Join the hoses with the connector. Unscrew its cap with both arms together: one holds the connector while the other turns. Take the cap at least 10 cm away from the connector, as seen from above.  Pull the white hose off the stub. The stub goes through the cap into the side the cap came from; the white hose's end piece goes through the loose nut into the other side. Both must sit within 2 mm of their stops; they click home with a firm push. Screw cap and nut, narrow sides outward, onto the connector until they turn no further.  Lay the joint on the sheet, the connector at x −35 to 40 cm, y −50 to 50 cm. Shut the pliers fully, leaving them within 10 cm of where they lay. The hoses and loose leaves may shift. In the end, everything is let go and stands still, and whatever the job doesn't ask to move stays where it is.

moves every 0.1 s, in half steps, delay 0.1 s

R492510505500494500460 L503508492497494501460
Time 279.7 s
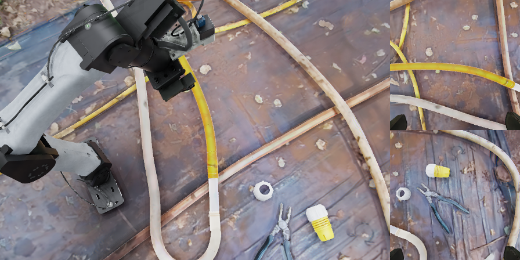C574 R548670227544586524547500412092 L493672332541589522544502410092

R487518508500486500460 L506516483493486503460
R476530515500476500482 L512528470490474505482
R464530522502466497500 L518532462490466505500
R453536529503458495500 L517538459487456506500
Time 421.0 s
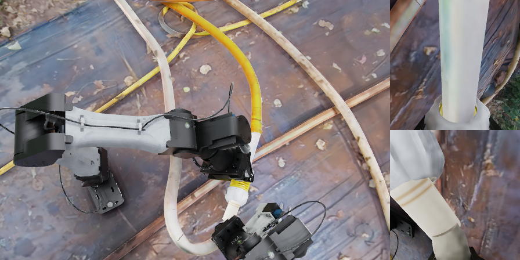C574 R515715255470590533556544430025 L528719284555577468578439486046

R509494508489486498490
R511494509489486498490
R511494509489486498490
R511494512489484498490 L498500496
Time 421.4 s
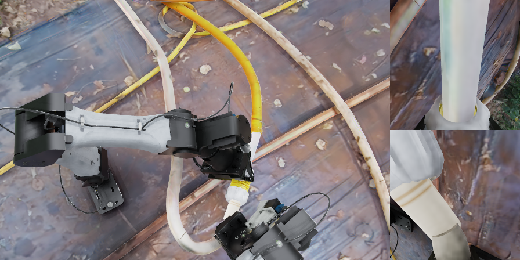C574 R515713255467591525557541429025 L528719284555577468578439486046

R511498512493486496490 L498500496
R510500511497488493490 L498500496
R510502511501490491490 L499500494
R510502511503490492490 L499500494
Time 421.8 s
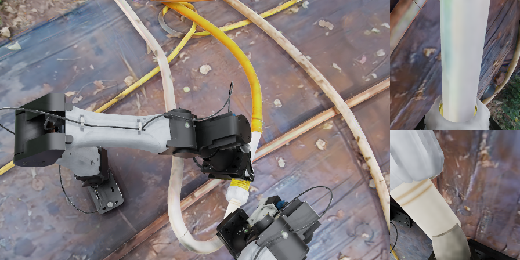C574 R515712255465591520558538428025 L528719284555577469578439486046

R508502510502490494490 L499500494
R508502510502490494490 L498500496
R510502511502490494490 L498500496
R507502512502490494490 L498500496
R507502512502490494490 L498500496
R508504510502490494490
R507502507502492494490
R505502503503492495490
R502500494503492495490
R500498486503492495490
R498498477503492495490
R494496470502490494490
R490500467504494493490
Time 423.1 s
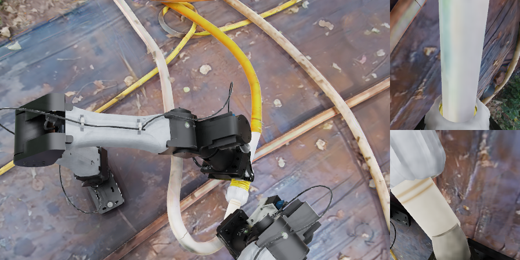C574 R515712255465592520559538429025 L528719284555577468578439486046

R488504464507496493490
R488512466515502488490 L504498505
R487518468521504485490 L506498506
R487522472524508485490 L506498509
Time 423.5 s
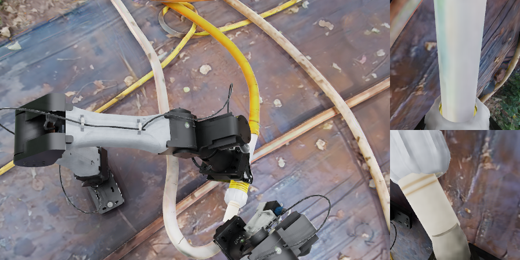C574 R515712253469590530560543432025 L527719282554577465579439488046

R486522474524510485490 L506498509506498499490
R485522479519510489490 L506498509506498499490
R486520481520512491490 L506498509
R488522485523512491490 L506498506
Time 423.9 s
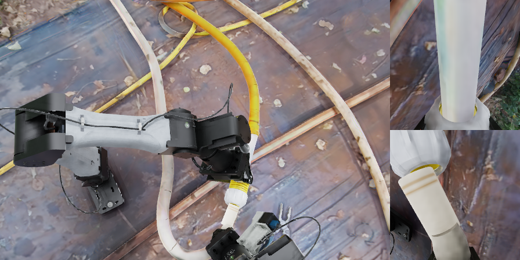C574 R513714252479586546561548437025 L527719282554577465579439488046

R490522486523514491490 L506498506
R489516488515510495490 L506498506
R490512489504508501490 L506498506
R494508491501506503490 L506498506
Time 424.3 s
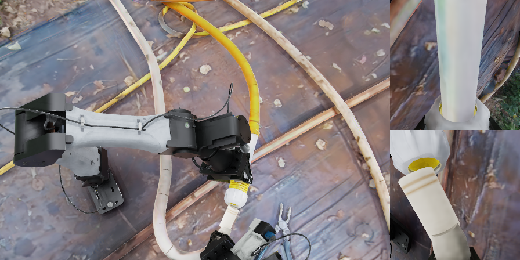C574 R512716252486581556561552440025 L527719282554577466578439487046

R495510490501506503490 L506498506
R495510490498506503490 L504498505
R495510490498506503490 L505498503
R497508491 L503498502
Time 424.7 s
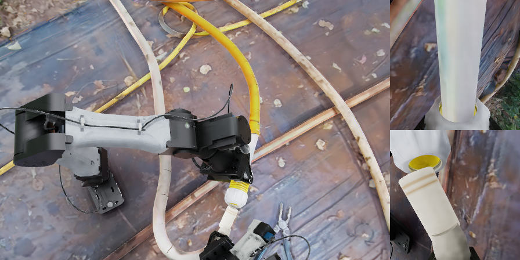C574 R512716251486581557560553440025 L528719283554577466578439486046

R498506492
R502504494
R501504496
R501504496
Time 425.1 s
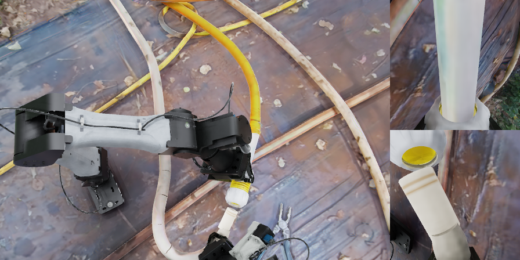C574 R512717251486581557559553439025 L528718283555577467578439486046

R499502497
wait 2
R502502501
R504502505
R505502510497502501490
R509502515
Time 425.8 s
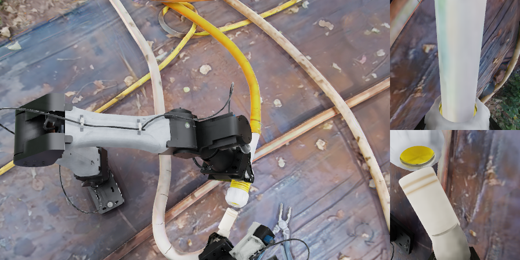C574 R512717251487581557558553438025 L528718283555577467578439486046

R507502514
R508502517496502502490
R507500522
R509498520
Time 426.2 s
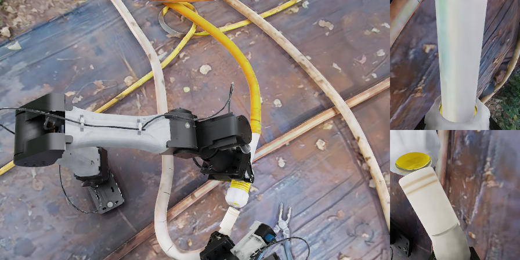C574 R513718252487582556557552437025 L528718283555577467578439486046

R508494517
R507492514
R509490515
R509490515
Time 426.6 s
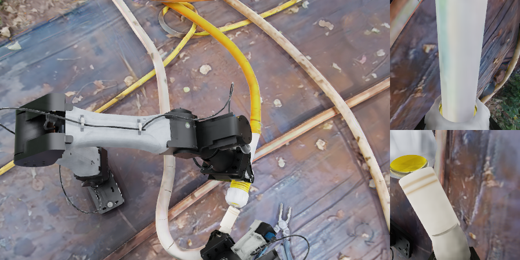C574 R513718252487582555556552435025 L528719283554577467578439486046

R509490515
R508490513
R505490510
R503492507
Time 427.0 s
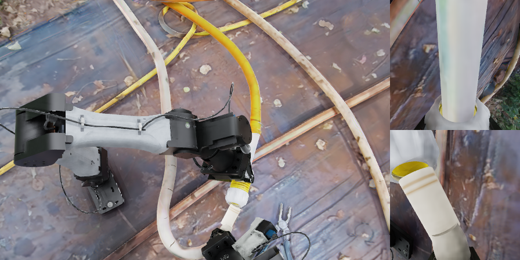C574 R513718253487583555556552435025 L528719283554577467578439486046

R501494506
R502496504
R501496503
hold
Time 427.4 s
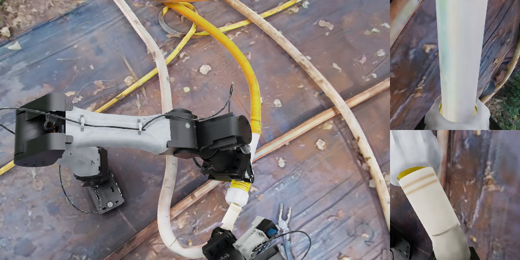C574 R514717254487583555557551436025 L528719283554577467578439486046

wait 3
R495498504
R493496507501500503490
R493496507
R495496504
R496498502
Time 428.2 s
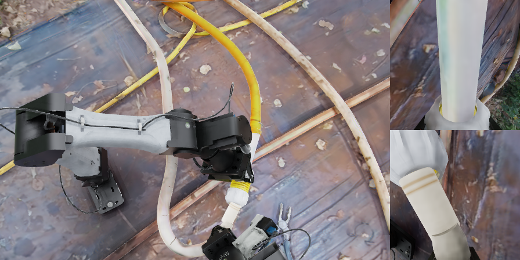C574 R513717254487582555557552436025 L528719283554577467578439486046

hold
hold
hold
R497502501
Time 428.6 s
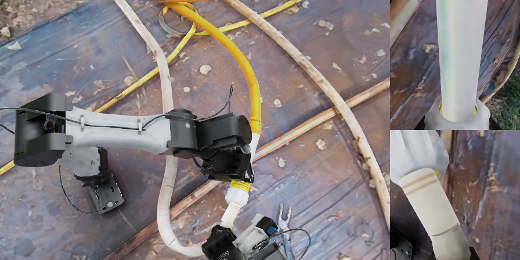C574 R513717255487582555557552436025 L528719283554577467578439486046

R497504501
R496508502
R494510501
R494512501499498502490
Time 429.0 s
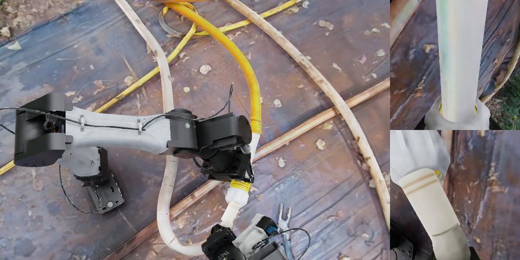C574 R513717255487582556556552436025 L528719283554577467578439486046

R493516500
R493518500
R491522499
R491522499
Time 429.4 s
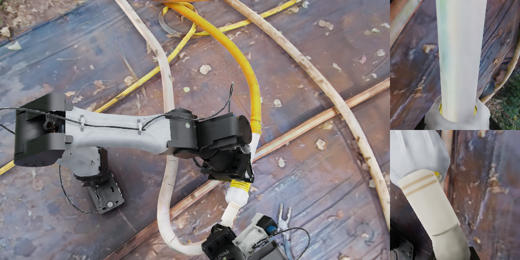C574 R513717255487582556556552436025 L528718283555577467578439486046

R489522498495496504490
R491520499492494505490
R493516500488494507490
R496510499487492506490
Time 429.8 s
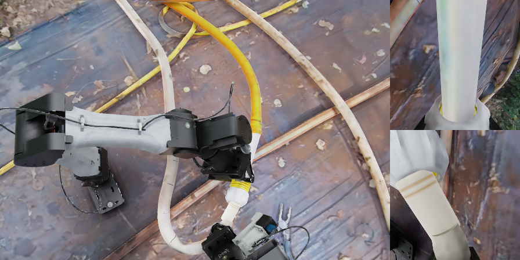C574 R513718256486583555556552436025 L528718283555577467578439486046

R498504499485492505490
R501502498484490502490
R504502498486490500490
R506502499488488500490
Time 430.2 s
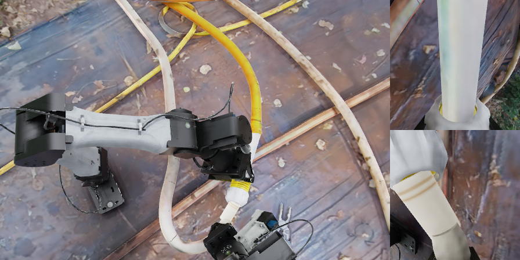C574 R513717256481585549554551433025 L528719283555577467578439486046

R506502499488488500490
R506502499487486498490
R506500499488484497490
R506500499488484497490
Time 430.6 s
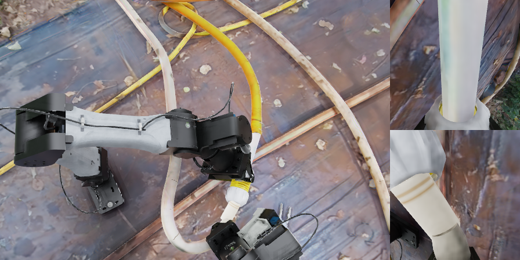C574 R513716256477587543553548430025 L528719283555577468578439486046

R504500501489484498490
R506500502489484498490
R506502502488482500490
R507500504488482500490
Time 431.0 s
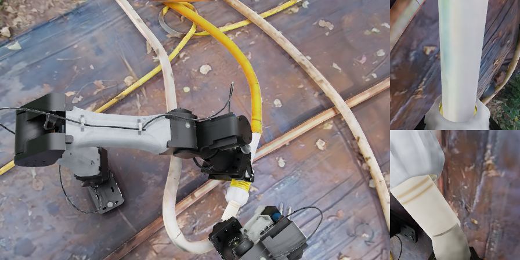C574 R514715255473589536553545428025 L528719283555577468578439486046

R507500504489482498490
R506500506489482498490
R506500506489482498490
R507500507490482501490
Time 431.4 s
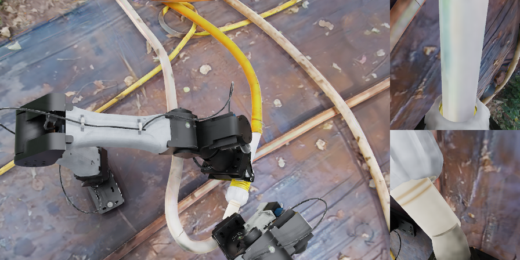C574 R514713255470591529554541426025 L528719284555577468578439486046

R506500509490482501490
R508500510490480501490
R508500510491480499490
R507504512497482498490
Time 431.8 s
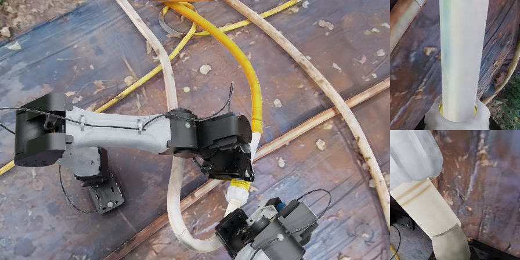C574 R515711255467592521555537425025 L528719284555577468578439486046

R505508510501484496490
R505510510503484495490
R505510510504486498490
R505510510504486498490
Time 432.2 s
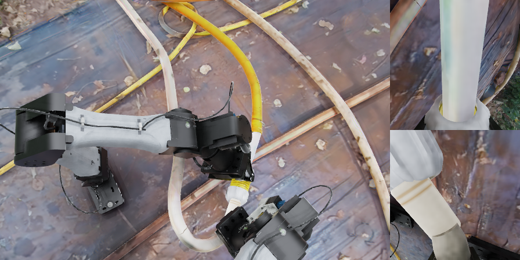C574 R515711255466592518556535425025 L528719284555578469578439486046

R505510510504486498490
R505508510505486496490
R505508510505486496490
R503508507504486498490
R502506501504486498490
R500506493505486496490
R497504486505486496490
R494502477504486498490
R489500469504486498490
R487504465508488495490
R483508463510492495490
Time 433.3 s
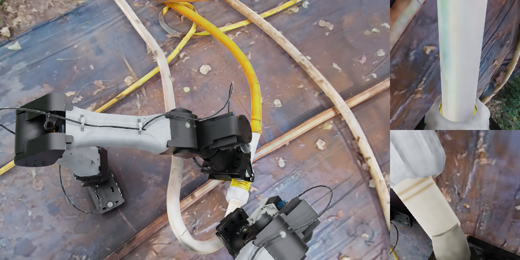C574 R515710255467592519557536426025 L528719283555577467578439487046

R482518465517496492490 L499502504
R483524467522500488490 L501502506
R482526469525502487490 L501502506506502499490
R482526472525504487490 L500502507507500497490
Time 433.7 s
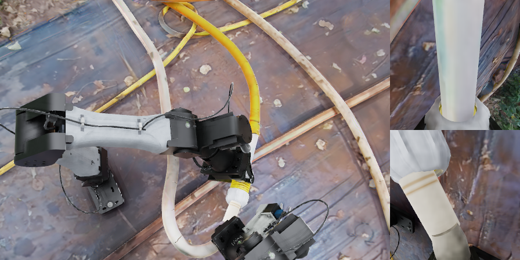C574 R514711253473590533557543430025 L528718282554577466579439488046

R482528476521504490490 L500502507507500497490
R483528479521506490490 L500504507
R483530482521508490490 L503500507
R485528483523510491490 L503498507
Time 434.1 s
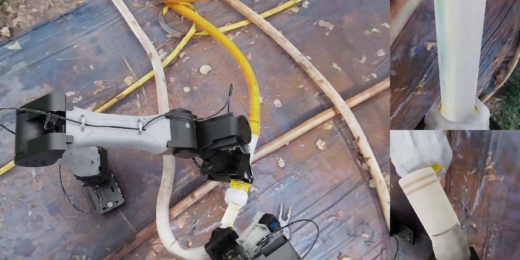C574 R513713253482586548558549435025 L528719282554577465579439487046

R486524484514506497490 L503498507
R488518485504504501490 L503498507
R492516487 L503498507
R492516487 L502498504
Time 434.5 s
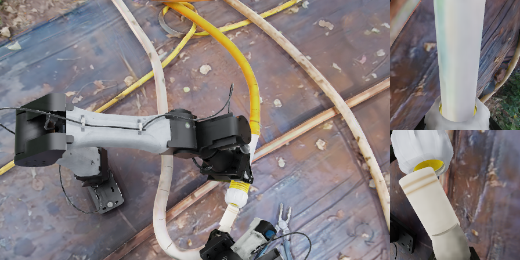C574 R512714252486582555558552437025 L528719282554577466578439487046

R492518487 L502498504
R491518485 L501498503
R494514487
R498510489
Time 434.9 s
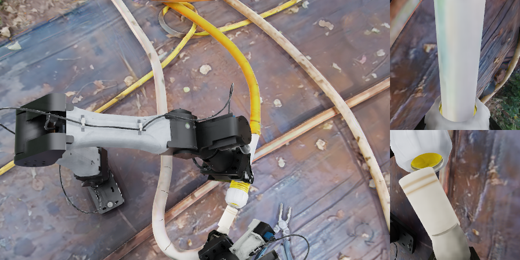C574 R511715252486582556557553437025 L528719283554577466578439486046

R500506493
R502506494
R501504496
R501504496
